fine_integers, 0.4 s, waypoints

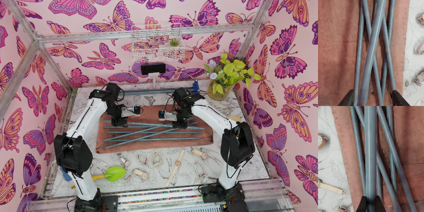R 327 -107 127, 4 30 -95, 98 -17 -2, 12. L 357 146 157, 2 -32 -95, -100 -3 -1, 50. Camera -97 1 943, 56 -4 -83, -8 -100 -1
32690,-10742,12655,-22327,-18689,-3326,1185,35740,14554,15696,20770,-20240,3519,4989

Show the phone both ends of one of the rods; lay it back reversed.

30451,-8065,13206,-24312,-10232,-3964,0,35125,8617,18192,23920,-11935,4805,5024
